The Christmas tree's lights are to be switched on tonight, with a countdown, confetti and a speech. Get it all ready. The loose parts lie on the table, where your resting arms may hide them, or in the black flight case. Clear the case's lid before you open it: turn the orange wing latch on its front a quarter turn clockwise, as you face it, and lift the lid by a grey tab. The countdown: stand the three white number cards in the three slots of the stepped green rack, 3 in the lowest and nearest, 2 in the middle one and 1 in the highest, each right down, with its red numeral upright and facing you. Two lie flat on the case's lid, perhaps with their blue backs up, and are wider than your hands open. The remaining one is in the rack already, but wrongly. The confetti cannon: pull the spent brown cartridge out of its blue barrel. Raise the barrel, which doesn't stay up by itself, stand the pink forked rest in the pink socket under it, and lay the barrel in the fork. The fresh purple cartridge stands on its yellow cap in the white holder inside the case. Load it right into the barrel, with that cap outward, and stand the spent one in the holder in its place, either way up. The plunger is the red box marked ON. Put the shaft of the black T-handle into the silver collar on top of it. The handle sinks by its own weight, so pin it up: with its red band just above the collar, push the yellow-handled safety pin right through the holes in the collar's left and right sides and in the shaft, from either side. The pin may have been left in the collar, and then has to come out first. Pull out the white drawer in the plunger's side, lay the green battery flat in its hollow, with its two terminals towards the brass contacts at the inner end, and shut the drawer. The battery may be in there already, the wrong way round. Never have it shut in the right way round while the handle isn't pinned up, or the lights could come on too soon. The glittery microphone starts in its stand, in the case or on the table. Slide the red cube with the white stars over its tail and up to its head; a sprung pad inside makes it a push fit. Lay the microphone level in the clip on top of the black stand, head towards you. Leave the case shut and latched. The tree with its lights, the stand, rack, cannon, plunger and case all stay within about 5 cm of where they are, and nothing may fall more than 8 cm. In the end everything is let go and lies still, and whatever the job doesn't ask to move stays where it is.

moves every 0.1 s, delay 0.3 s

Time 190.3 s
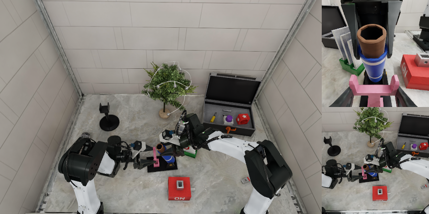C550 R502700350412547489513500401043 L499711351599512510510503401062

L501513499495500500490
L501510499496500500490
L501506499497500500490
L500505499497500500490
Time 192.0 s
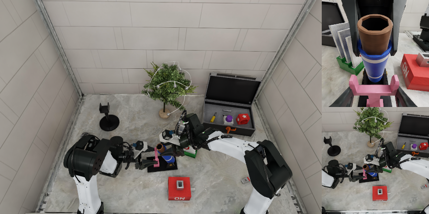C550 R502700350412547489513500401043 L500713352599512510510500401062

L500504499
L499503499
L499503499
L499504499
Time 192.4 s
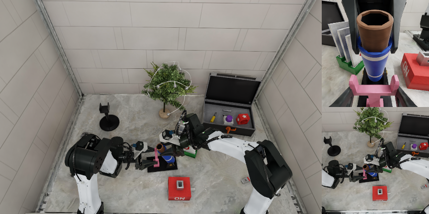C550 R502700350412547489513500401043 L500715352599513510510500401062

L499504499
L499504499
L499503499
L499503499
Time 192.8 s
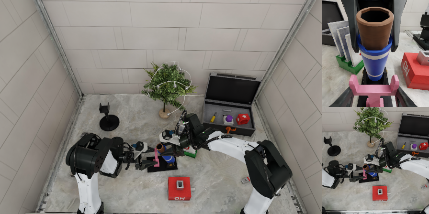C550 R502700350412547489513500401043 L500715352599513510510500401062

L499503499501500500490
L499504499
L499506499
L499507498
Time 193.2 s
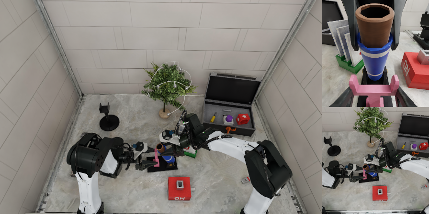C550 R502700350412547489513500401043 L500716352599512510510500401062

L499508499
L499511499
L499513499
L499512499497499501490
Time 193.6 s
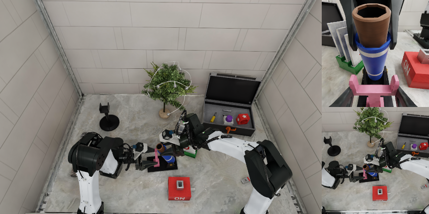C550 R502700350412547489512500401043 L500716352599511510509502400062

L499506499
L499503499
L499502499
L499502499
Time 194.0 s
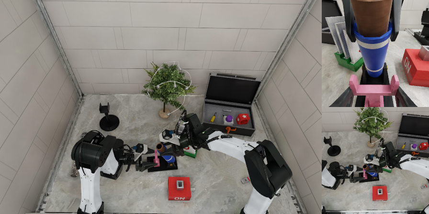C550 R502700350412547489512500401043 L500719352599512510510501401062

L499502499
L499502499
L499502499
L499502499
L500502498
L500502498
L500501498
hold
L500501499499500501515
L500501499500500501515
L500501499500500500512
L500498501
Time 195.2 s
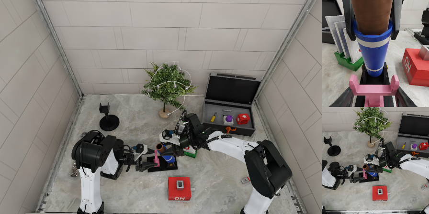C550 R502700350412547489512500401043 L499719352599512510510500401063

L500496502
L500497502
L501497502
L501497502
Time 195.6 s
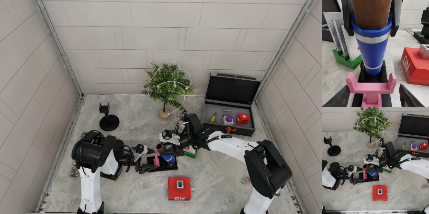C550 R502700350412547489512500401043 L499720351599513510510498401075

L500498502
hold
hold
hold
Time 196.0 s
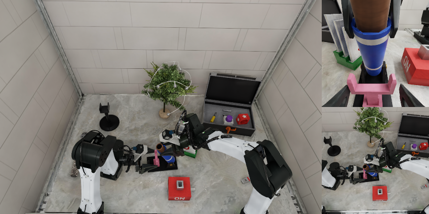C550 R502700350412547489512500401043 L499719351599513510510500401075

hold
L497500499499501500500
L493500498
L491500497
L489500497
L489499495
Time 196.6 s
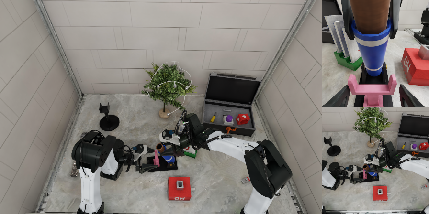C550 R502700350412547489512500401043 L499719351599512510510500401075

L489499494499502501500
L487497492
L486497491
L485498491
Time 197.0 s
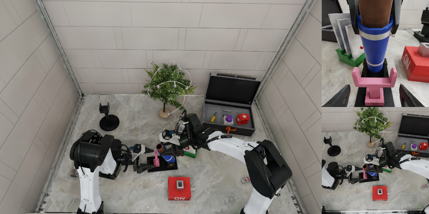C550 R502700350412547489512500401043 L496720352599513511511499401075

L486499490498502500500
L487498490498502500500
L489497490498502500500
R501501500500501499500 L489498490498503500500
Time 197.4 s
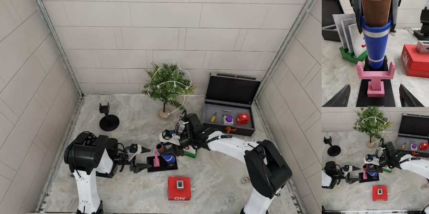C550 R502700350412547489512500401043 L492719352598513511511500401075

R502502501 L489499490498503499500
R493507500500502495500 L489498491498502499500
R485512500501503491500 L490496493
R478517499501502488500 L492493495
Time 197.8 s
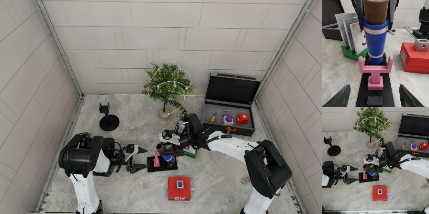C550 R502700350412547489512500401043 L488719351598514511511500401075

R473521498501502487500 L493491498501502499500
R478521499501502488500 L495492498
R483520499500503489500 L497494496
R488519499500503491500 L499495495
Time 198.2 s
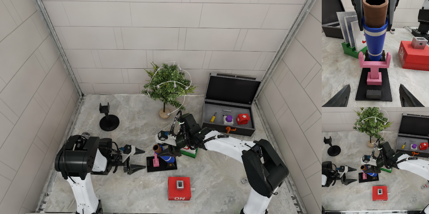C550 R496702350416552489514501401043 L485719351598514511511500401075

R489518499500503492500 L499495495
R492515499499503493500 L499494496
R495513500499503494500 L499494496
R497510500499503495500 L499494497
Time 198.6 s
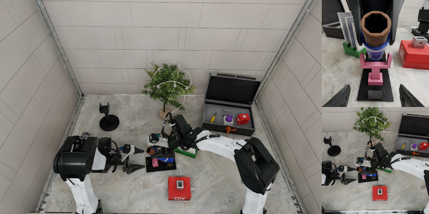C550 R492706349419558489514501401043 L485719351598515511511500401075

R499509500499502496500 L500496498
R499509500499502496500 L500498499
R499509500499502496500
R499509500499502496500
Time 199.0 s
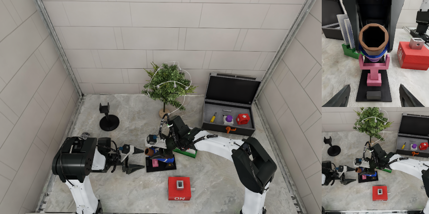C550 R491707349420559489514501401043 L485718350599513509510500400075

R500508500499502497500
R501506500499502498500
R502504501
R503504500
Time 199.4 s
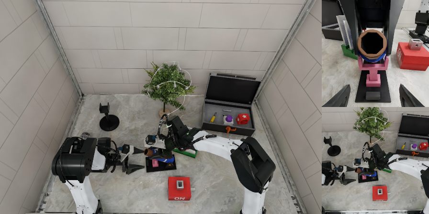C550 R490708349421560490513501401043 L485718350599513509509499400075

R503504500
R503503500
R503504500
R503504500
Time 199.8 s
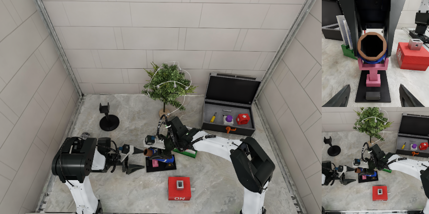C550 R490708349421561490513501401043 L485718350599513509509499400075

R503503500
R503503500
R502503500
R502503499
R502503499
R502503499
R502503499
R502503498499500498515
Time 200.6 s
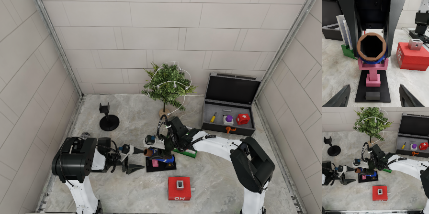C550 R489708349421560491512501401043 L485718350599513509509499400075

R502503498499500498515
R501501498499499499510
R499496498
R498494499
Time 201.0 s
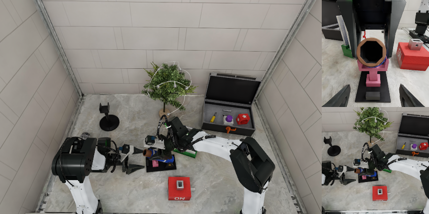C550 R490710349422562491511500401057 L485718350599513509509499400075

R497494499
R497493500
R497493500
R497494500
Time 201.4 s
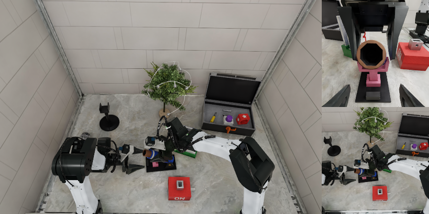C550 R491710349423563491511499401058 L485718350599513509509500400075

R497494500
R497494500
R498496501
R499497501
hold
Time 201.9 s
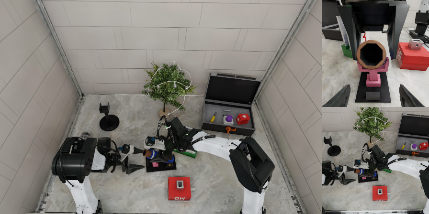C550 R490710348422562490512499401058 L485718350599513509509500400075

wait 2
R506497501
R512494502499500499500
R519490502
R524485502
R530475503499501500500
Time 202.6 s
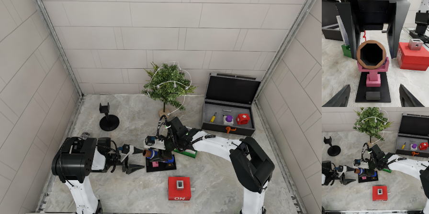C550 R491709348422562489513499401058 L485718350599513509509500400075

R534467503500502500500
R545462511499510500500
R553460519498517499500
R563463528497525499500
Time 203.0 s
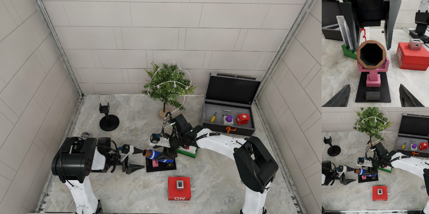C550 R498706351423563489511497401058 L485718350599513509509500400075

R569470531496531499500
R572480533495535499500
R573487535496537499500
R573492539499539500500
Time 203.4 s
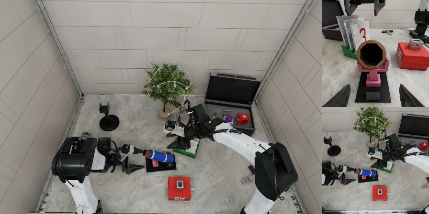C550 R516692361421561507490499400058 L485718350599513509509500400075

R574495542502539501500
R574499544505539502500
R574500545507538502500
R575505544509537502500
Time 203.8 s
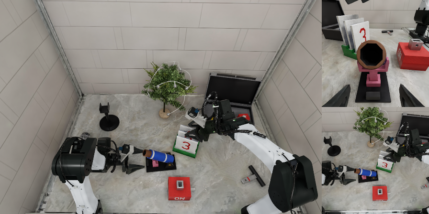C550 R539688372428560534455496411058 L485718350599513509509500400075

R576507543510536502500
R577509540511536502500
R577511539512536501500
R576518535511535502500
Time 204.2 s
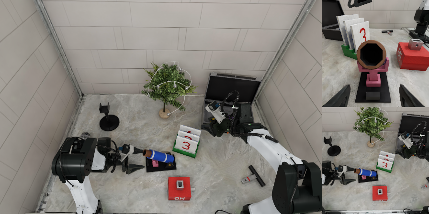C550 R562692384444558560426498433058 L485718350599513509509500400075

R576526531510534502500
R568530526507531502500
R559529522507527502500
R538522520505519501500
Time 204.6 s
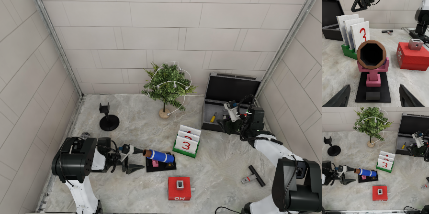C550 R584699393466552578408500460058 L485718350599513509509500400075

R524519517503513501500
R514509511503509500500
R510501508504507499500
R509494506504506499500
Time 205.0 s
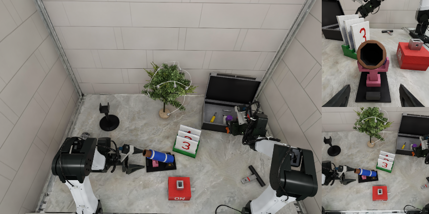C550 R597710398480551583402498478058 L485718350599513509509500400075

R508494504504505499500
R507496503503505499500
R507496503503504499500
R506498502502504499500
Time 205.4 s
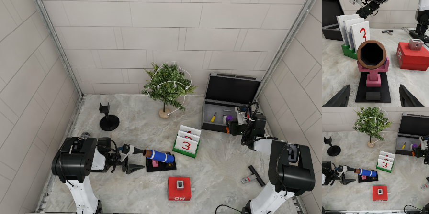C550 R598711399482551584402498480058 L485718350599513509509500400075

R504500500
R503502499
R501503498
R499504497
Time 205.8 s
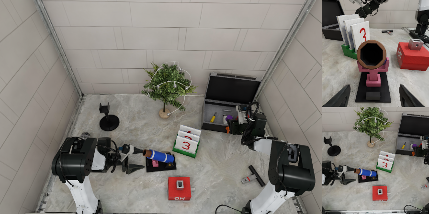C550 R599709400485548586401500483058 L485718350599513509509500400075

R499504497
R499502498
hold
hold
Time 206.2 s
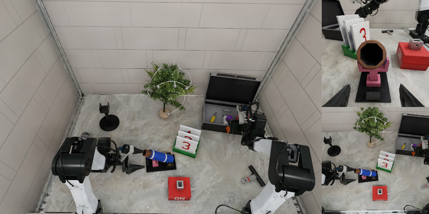C550 R600710400486549586401500484058 L485718350599513509509500400075

hold
R496506508
R493512517499498500500
R493514523
R493510527
R493500525503499500500
R494496523504500500500
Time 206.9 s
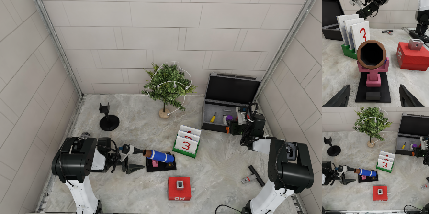C550 R599715402485552584401498484058 L485718350599513509509500400075

R496495517504500500500
R497495512
R498494509
R498493508
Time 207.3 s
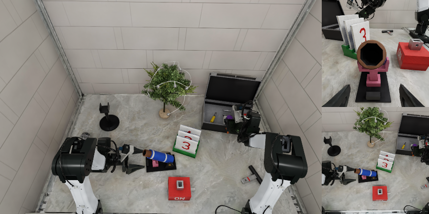C550 R598717407485551584401498483058 L485718350599513509509500400075

R498494508
R497494508
R498495507
R498496504
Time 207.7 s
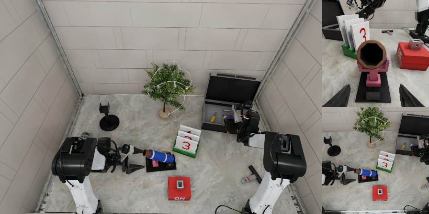C550 R598717407485551585401498484058 L485718350599513509509500400075

R499498501
hold
hold
R500500500500500500460
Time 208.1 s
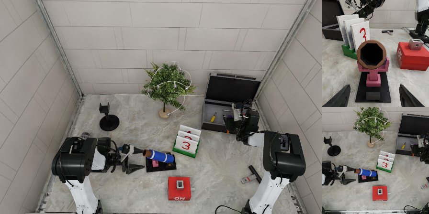C550 R598716409485549586401499483058 L485718350599513509509500400075

R500500500500500500460
R500500500500500500476
R500500500500500500485
R500501500499500500485
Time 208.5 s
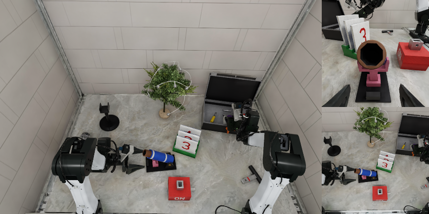C550 R598716409485549586401499483032 L485718350599513509509500400075

R500501500500500500485
R499498499499500500490 L497500497502500500500
R499496497497500500490 L494500494503500501500
R499489496497500500490 L490496492505500502500
R499482496497500500490 L488491490507500502500
R499471495 L488486491508500502500
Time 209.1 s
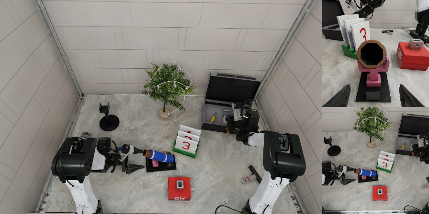C550 R598716409485549586401499483032 L484718350599513510510501401075

R499462494 L489484490507501502500
R499456494 L492481489505501502484
R499456494 L495478489504502502484
R498454495500500501490 L500471491504503504491
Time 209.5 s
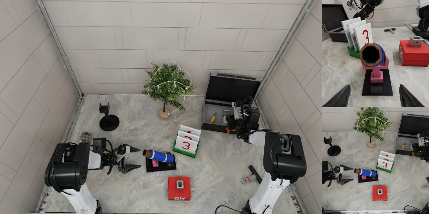C550 R598712409485551584401499484032 L479713350598515514512512401075

R498452496501500503490 L504464496505503506500
R483444495505499512490 L519457504500503511500
R468438493510499520490 L534454509495503515500
R444443482512495532490 L549458520490500516500
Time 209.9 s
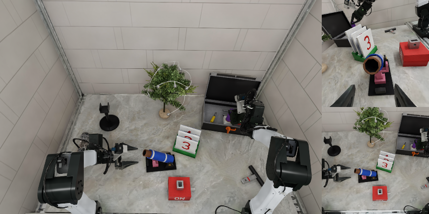C550 R598700410486551585401498484032 L478703350597518515511522403060

R428449474514491541490 L554465531487494515500
R423461462510487545490 L555476539486487513500
R426466456507485547490 L556481545487483511500
R433463450505484545490 L556485550490480508500
